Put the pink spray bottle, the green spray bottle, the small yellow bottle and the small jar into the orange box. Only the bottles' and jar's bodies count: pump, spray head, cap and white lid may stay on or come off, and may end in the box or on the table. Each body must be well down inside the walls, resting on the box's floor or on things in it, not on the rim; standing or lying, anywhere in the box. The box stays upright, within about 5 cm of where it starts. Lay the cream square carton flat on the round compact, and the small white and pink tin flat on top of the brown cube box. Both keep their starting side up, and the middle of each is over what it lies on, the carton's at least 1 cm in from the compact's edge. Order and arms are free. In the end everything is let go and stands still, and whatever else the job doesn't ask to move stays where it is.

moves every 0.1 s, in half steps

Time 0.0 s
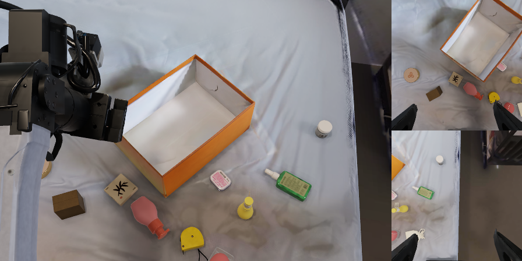C558 R593627310508587548599499485092 L460626333505588546598504482092

L506512494500496500500
L513522491500494500500
L521548477500484500500
L526560463504476500500
L529588446506460500500
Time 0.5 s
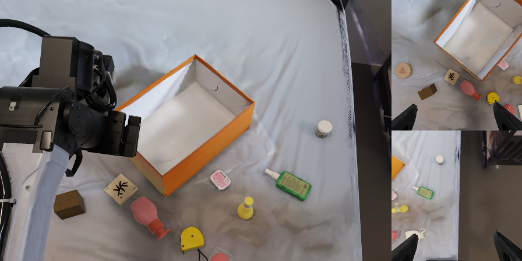C558 R593627310508587548599499485092 L463635330503590544599504485092

L529608440506448500500
L528624435506434500490
L523630441510426501490
L517630445516420501495
L513628449520418501500
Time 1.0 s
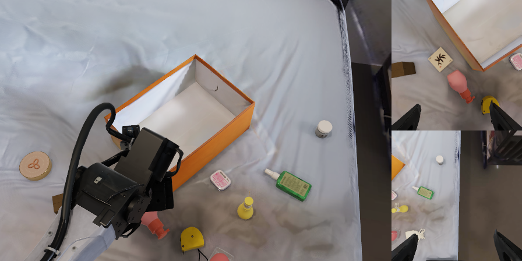C558 R593627310508587548599499485092 L474667315486590542599508515082

L508614462524424499500
L505602474526430497500
L494578492522446497500
L488558501518460497500
L485532511514476499500
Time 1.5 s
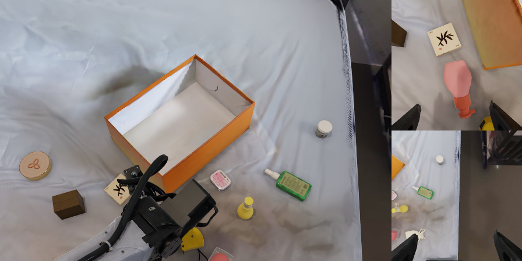C558 R593627310508587548599499485092 L476687310472586543589505546082

L485520511510488501500
L487508509508494502500
L490502505504496504500
L490500505504496504500
L492498506
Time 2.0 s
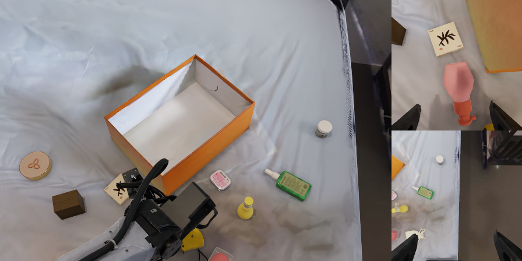C558 R593627310508587548599499485092 L476689311471585544587505548082

L494498506
L494498506
L494498506
L494496506
L494496506
L494496506
L494496506
L494496506
L496498504
L496498502
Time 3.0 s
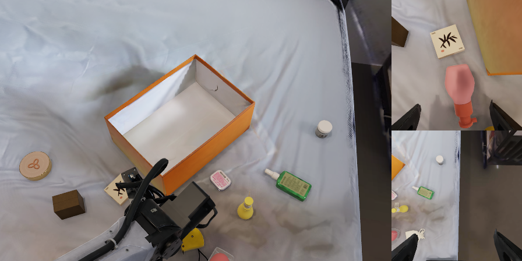C558 R593627310508587548599499485092 L475688311470584545587505549082

hold
hold
hold
L500512506
L499524512
L493550518
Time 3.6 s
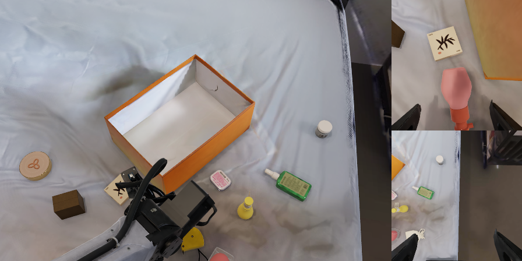C558 R593627310508587548599499485092 L475690314471583547586501552082

L487570521
L483568517494506506500
L483558509490508507500
L486542497488510507500
L487536487488508507500
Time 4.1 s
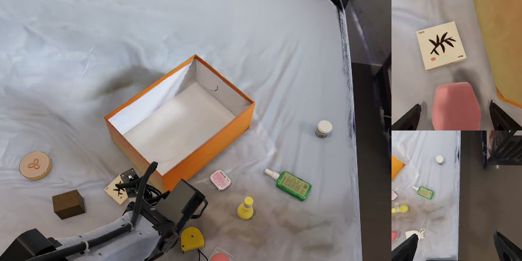C558 R593627310508587548599499485092 L472701317468583546585503553082

L491528481488508505500
L493522484490506503500
L495520484490506503460
L495520484488506503460
L495518482488506503467
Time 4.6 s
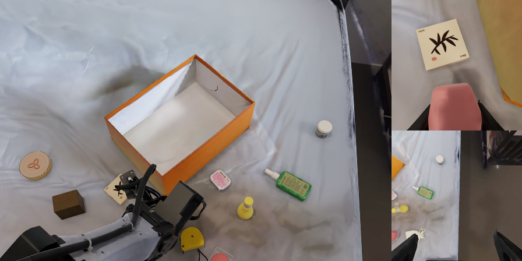C558 R593627310508587548599499485092 L471702318468582547585503552051

L495518482488506503477
L495518482488506503478
L493518482488506503478
L506488496494506500490
L519460513498506496490
L521422517502506492490
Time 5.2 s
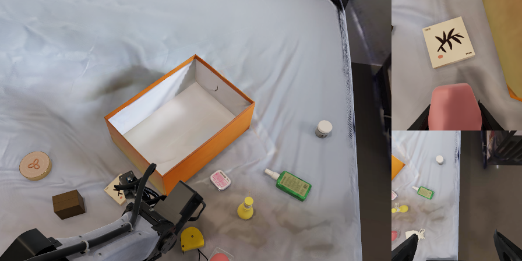C558 R593627310508587548599499485092 L470701316466584543585507552051

L529390528509506488490
L525356525511506489490
L521340519509506490490
L522336531503520490490
L526338545499534490490
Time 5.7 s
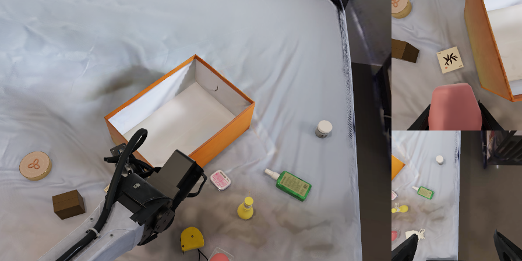C558 R593627310508587548599499485092 L472673319470584544586505550051

L534368578492552494490
L542398601488562497490
L551456625482576503490
L558494637478586503490
L560532640480592501490
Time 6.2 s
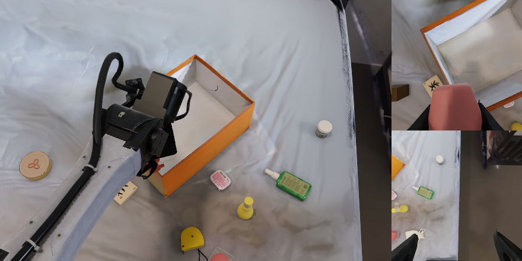C558 R593627310508587548599499485092 L476660340483588545596506526051

L564552638486596499490
L561578620490596495490
L560594607494594496490
L552608579496586494490
L547612561500580492490
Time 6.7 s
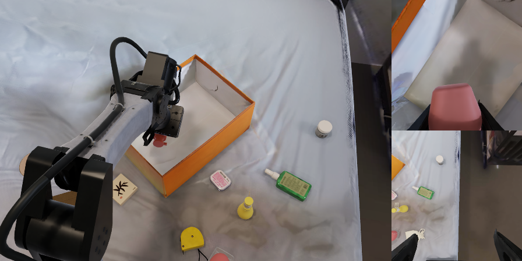C558 R593627310508587548599499485092 L483681365503592540597507477051

L538596530502562492490
L530592502498548494490
L525572487494534494490
L519556491494524494490
L515540487494516494490
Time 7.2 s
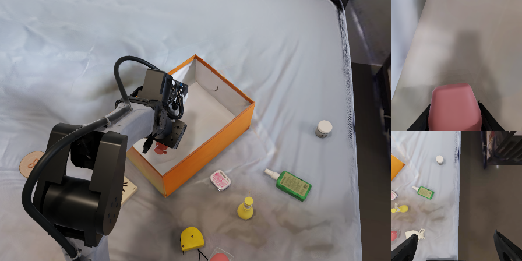C558 R593627310508587548599499485092 L485699368514592537589505454051

L513534483494512494490
L513528481494510494490
L513522485494508494490
L513516489494508494490
L513516487494508496490
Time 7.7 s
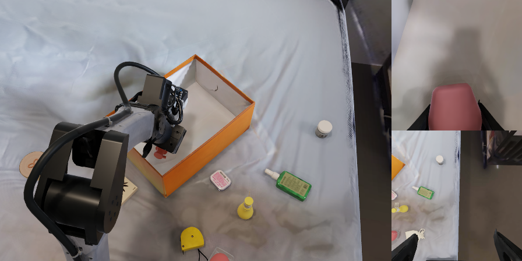C558 R593627310508587548599499485092 L485701367515592536588504453051

L513516489494508496490
L513516489494508496490
L513516489494508496490
L513516489494508496490
L513516489494508496490
L513516489494508496490
L513516489494508496490
L511516489494506496490
L511514489494504496490
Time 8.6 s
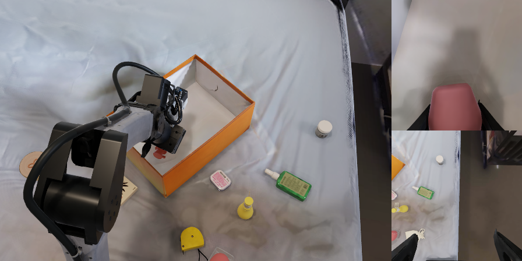C558 R593627310508587548599499485092 L485701367516592536587504452051

L511514489494504498490
L509514488494504498490
L509514488494504498490
L509514488494504498490
L509514490494504498490
L509514488494504498490
L508494506502502498506
L505472522508500498500
L505474522508500498523
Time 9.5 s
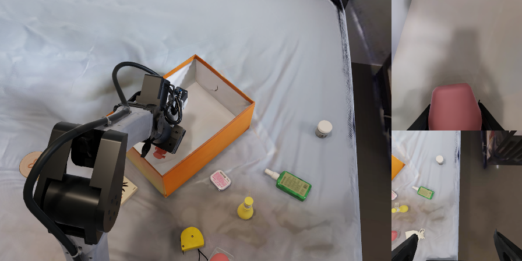C558 R593627310508587548599499485092 L485702367517592536587503451056

L505474522508500498523
L505474520508500498513
L505472522508500498500
L505472522508500498500
L505472522508500498500
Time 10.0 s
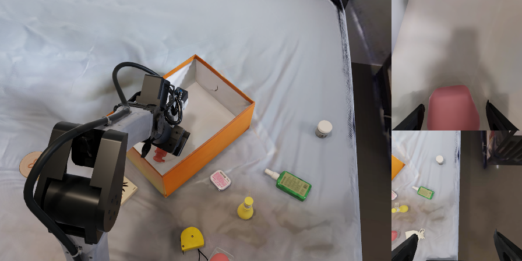C558 R593627310508587548599499485092 L485702367517592535587503451073

L509464517508500500500
L511454513506498500500
L511416517510498499500
L513376523516500497500
L535328528527502491500
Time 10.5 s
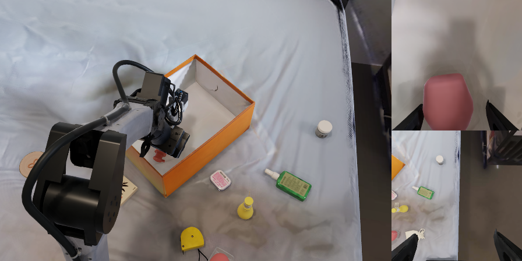C558 R593627310508587548599499485092 L485698363516594529587500450073

L556288533535504488500
L597290525537506484500
L625312513535504482500
L648360498531504482500
L655392493527500481500
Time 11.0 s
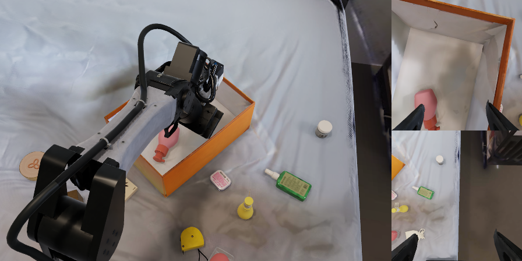C558 R593627310508587548599499485092 L505674364525589538582501443073

L655418493527496481491
L658432501529494482491
L656462501525492483495
L654490501521492485500
L650506502519492485500
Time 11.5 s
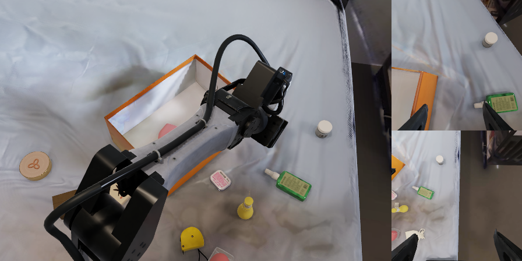C558 R593627310508587548599499485092 L543671359538580547577501436065

L650508506521492485500
L648512512521492485500
L647518516521492485500
L627524523519490487500
L607526528517490487500
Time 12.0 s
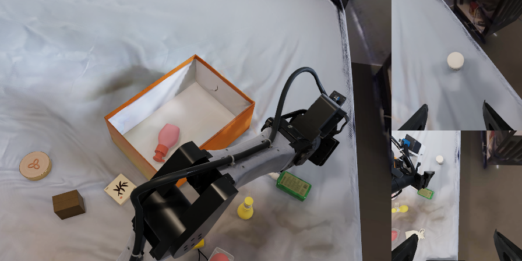C558 R593627310508587548599499486092 L573685358544574551574503433065

L572514536515490489500
L550498539515490489500
L528478542513490489500
L518466541513490489500
L514458535511492491500
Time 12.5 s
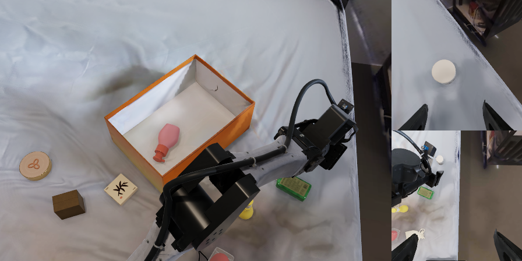C558 R593627310508587548599499486092 L580694361544572553575503434065

L512456529511492491500
L509456527511492491500
L507458524508492492500
L507460522508492492500
L507458522508492492500
L507460522508492492500
L507460522508492492500
L507460522508492492500
L505460522508492492500
L505460522508492492500
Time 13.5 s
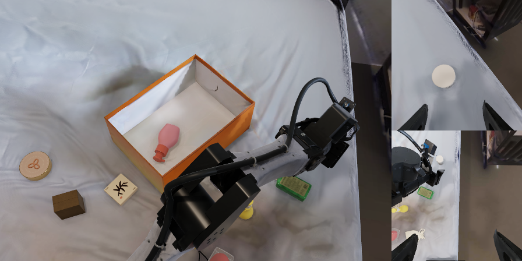C558 R593627310508587548599499486092 L581693362545571554575503434065

L505464520508492492500
L505466518506492492500
L505466518506494494500
L505466518506494494500
L503468516506494494500
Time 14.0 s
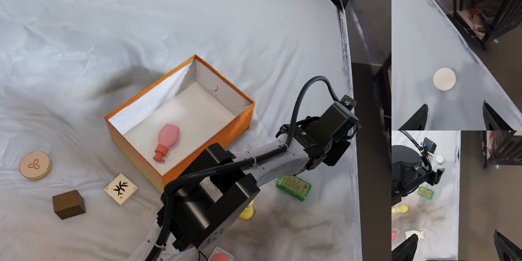C558 R593627310508587548599499486092 L581691362545570555575503434065

L501474514504494494500
L501476514504494496500
L501476514504494496500
L501476514504494494500
L501476514504494494500
L499476514504494496500
L499476514504494496500
L501476514504494494500
L501476514504494494500
L499474514504488496500
L499474514504482496500
L497470516504468496500
L497468516504456496500
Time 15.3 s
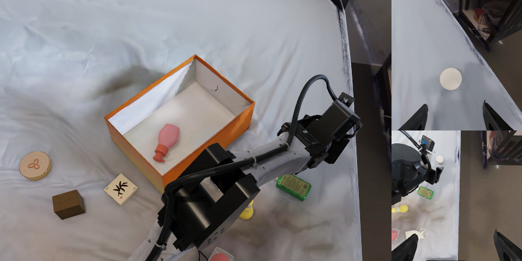C558 R593627310508587548599499486092 L580691364541571557579504439065

L499468514506454494500
L505466510508458492500
L505474514508470492500
L505480518508478492500
L503482516506486494500
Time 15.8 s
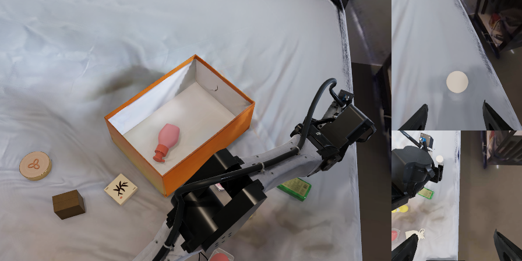C558 R593627310508587548599499486092 L580690365529570565589505455065

L503482510506490494500
L504476508506492494500
L504474506506494494500
L506476506506494494500
L504476506506494494500
L506476506506494494500
